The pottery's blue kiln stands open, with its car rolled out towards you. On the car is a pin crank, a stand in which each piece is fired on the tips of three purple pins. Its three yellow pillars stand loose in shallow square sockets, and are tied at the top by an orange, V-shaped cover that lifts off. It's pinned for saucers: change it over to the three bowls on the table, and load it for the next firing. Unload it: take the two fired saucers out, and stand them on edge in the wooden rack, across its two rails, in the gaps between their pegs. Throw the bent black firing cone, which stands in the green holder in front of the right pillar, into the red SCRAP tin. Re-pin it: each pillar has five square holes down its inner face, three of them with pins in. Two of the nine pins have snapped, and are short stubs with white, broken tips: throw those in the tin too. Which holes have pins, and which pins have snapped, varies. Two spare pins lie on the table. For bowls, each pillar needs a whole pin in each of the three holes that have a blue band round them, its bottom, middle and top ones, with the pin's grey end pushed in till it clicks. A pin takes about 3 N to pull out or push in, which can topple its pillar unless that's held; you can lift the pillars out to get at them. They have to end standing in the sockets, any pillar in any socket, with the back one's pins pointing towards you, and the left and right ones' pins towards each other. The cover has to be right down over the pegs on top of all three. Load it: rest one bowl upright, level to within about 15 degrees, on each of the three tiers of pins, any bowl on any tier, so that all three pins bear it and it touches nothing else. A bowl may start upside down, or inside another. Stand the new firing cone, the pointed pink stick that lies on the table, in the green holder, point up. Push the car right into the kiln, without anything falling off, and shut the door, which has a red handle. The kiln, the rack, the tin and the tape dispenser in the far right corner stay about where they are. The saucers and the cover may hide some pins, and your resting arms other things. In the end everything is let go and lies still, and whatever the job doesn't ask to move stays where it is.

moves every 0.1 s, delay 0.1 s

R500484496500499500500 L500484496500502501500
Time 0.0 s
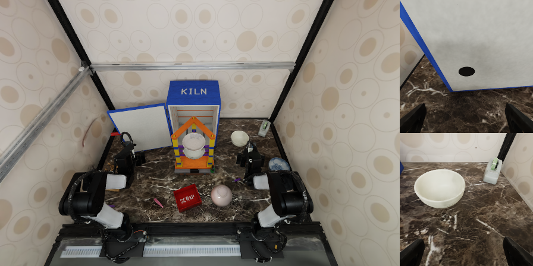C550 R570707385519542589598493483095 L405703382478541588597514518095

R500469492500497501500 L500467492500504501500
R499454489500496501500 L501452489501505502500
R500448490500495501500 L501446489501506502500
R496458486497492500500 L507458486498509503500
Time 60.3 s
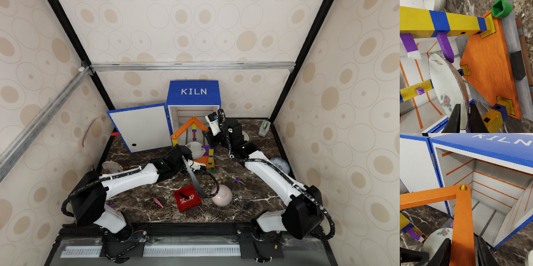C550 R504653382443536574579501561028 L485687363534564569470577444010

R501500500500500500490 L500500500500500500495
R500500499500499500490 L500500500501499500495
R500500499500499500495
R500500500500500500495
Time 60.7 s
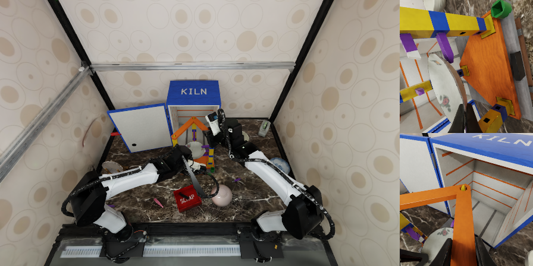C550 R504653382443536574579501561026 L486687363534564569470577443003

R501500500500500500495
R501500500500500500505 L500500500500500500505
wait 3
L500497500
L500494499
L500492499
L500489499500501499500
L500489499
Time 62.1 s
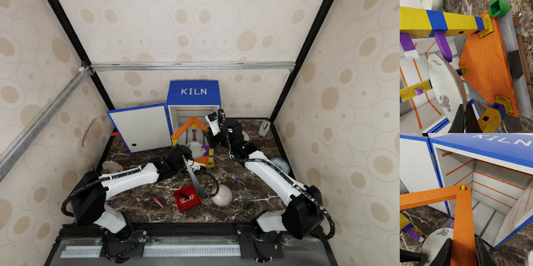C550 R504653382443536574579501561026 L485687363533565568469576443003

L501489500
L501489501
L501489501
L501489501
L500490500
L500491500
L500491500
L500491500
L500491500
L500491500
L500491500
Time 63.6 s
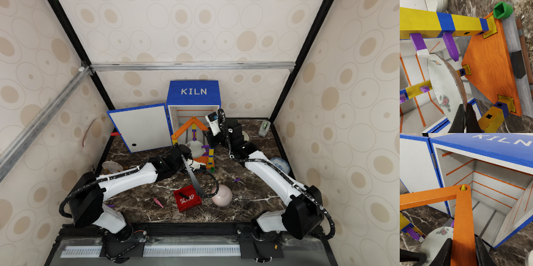C550 R504653382443535574579501561026 L485685363534564569470577443003

hold
L500499493
L500499485
L500500478
L500504472
L497510470
L496510472499497501500
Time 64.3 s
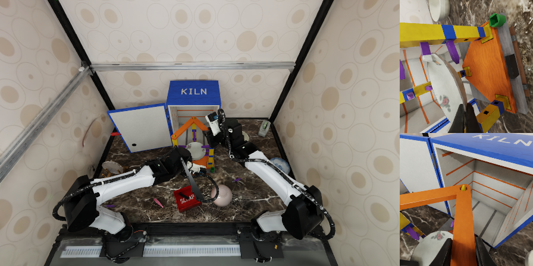C550 R504653382443535574579501561026 L486682357537563569470578445003

L494510474499496501500
L493510475499496501500
L493510475499496502500
L493511474499495502500
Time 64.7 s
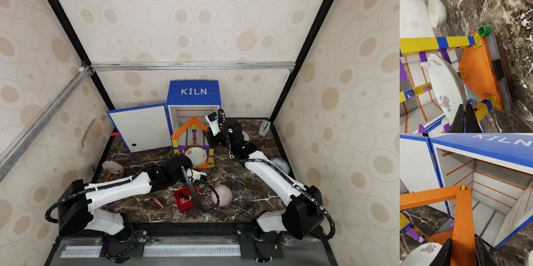C550 R504653382443535574579501561026 L487682349538563568470578445003

L493511474499495502500
L491511475499494502500
L487512475498493502500
L485512476498492501500
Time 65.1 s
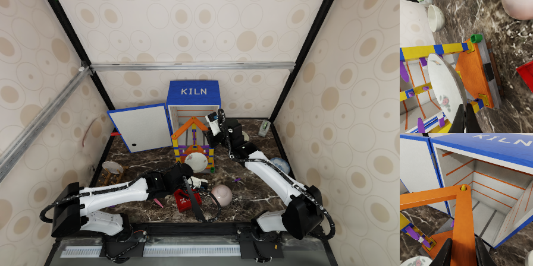C550 R504653382443535574579501561026 L488682341539563568471578445003

L481512481497489500500
L477512486497487498500
L472511493496483496500
L468511496495481495500
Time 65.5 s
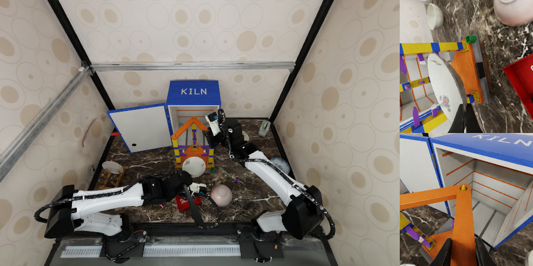C550 R504653382443535574579501561026 L486681335538563568476577441003

L465509500494479493500
L463509501494477492500
L462510502493477492500
L462511504493476492500
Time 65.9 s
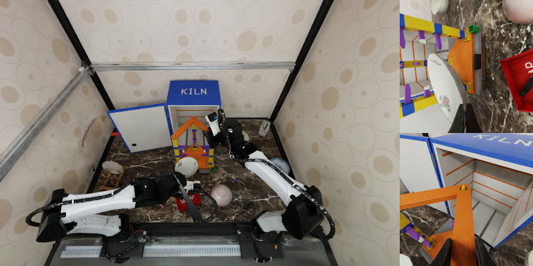C550 R504653382443535574579501561026 L478680333533563570496575434003

L463512504494477493500
L464512503494478494500
L465512502495479494500
L466511503495479494500
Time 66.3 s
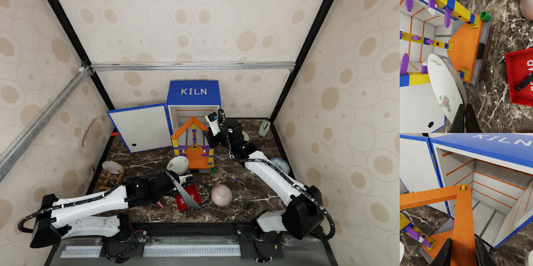C550 R504653382443535574579501561026 L470679334528564571518569430003

L465512503495479494500
L465511503495478494500
L464512502496478493500
L464511502496477492500
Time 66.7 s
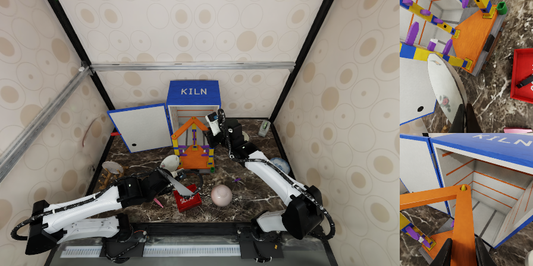C550 R504653382443535574579501561026 L463678335522565573538563432003

L461511502496476492500
L460510503495475491500
L459511503495475491500
L460512502495475491500
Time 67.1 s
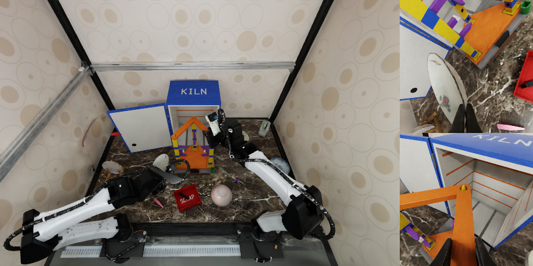C550 R504653382443535574579501561026 L456677336517565574558554439003

L462513501495475490500
L464514500495476490500
L464515500496476489500
L465516500496477489500
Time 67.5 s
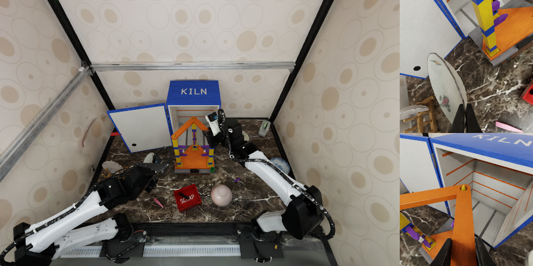C550 R504653382443535574579501561026 L444675338508564576580541457003

L466516500496477488500
L468516500496478488500
L469516500497478488500
L470516500497479488500
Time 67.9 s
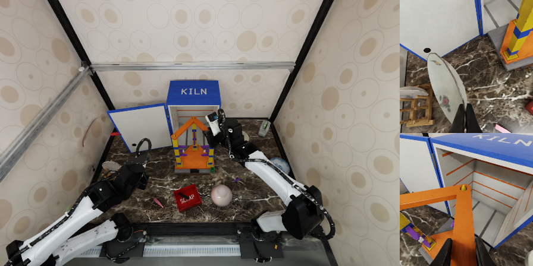C550 R504653382443535574579501561026 L434675339500563578594527478003

L471515501497479487500
L471514502497479487500
L473514502497479486500
L474515502497480485500
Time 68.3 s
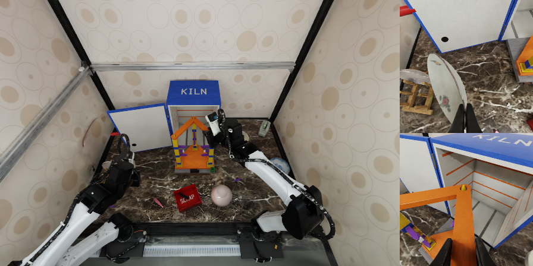C550 R504653382443535574579501561026 L424674340491563577599512502003

L475514503498480485500
L475512504500481484500
L477511505502481484500
L476510505503481484500
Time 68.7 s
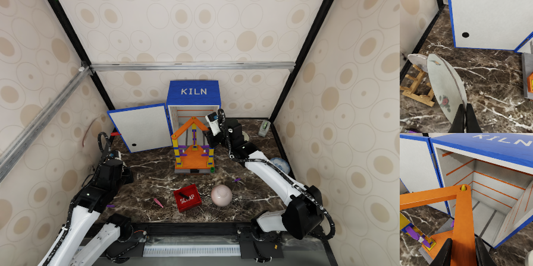C550 R504653382443535574579501561026 L414675341483564575597497525003

L477510506504482484500
L476509507505482484500
L476509508505482484500
L477508509506482484500
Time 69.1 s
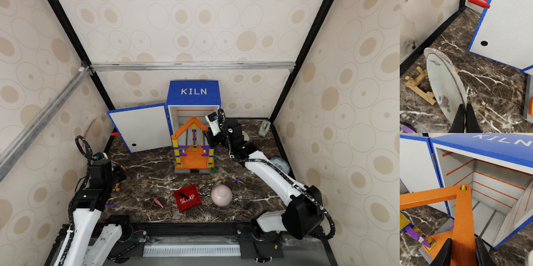C550 R504653382443535574579501561026 L404675342476563573587481545003

L477508509506482484500
L476509509506481484500
L485510508504487488500
L486510508504488489500
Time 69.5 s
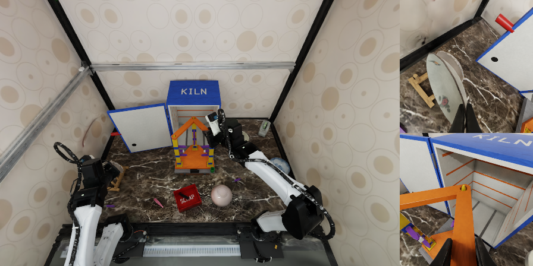C550 R504653382443535574579501561026 L396674343469562572572466561003

L486510508504489489500
L483510507503488489500
L488510506502491492500
L492509506502493493500
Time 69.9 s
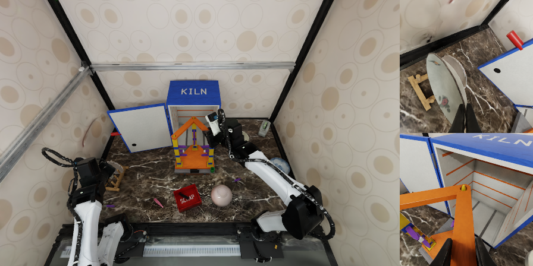C550 R504653382443535574579501561026 L391675344466562570560457567003

L492506506502494494500
L490507505502493494500
L489506505502493494500
L490506505502493494500
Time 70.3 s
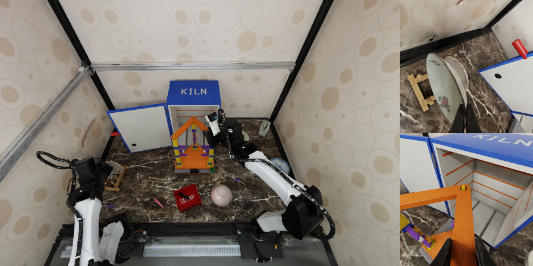C550 R504653382443535574579501561026 L388675345465563569553452570003

L490505505502493494500
L493504505502495496500
L495502505502497497500
L497502505
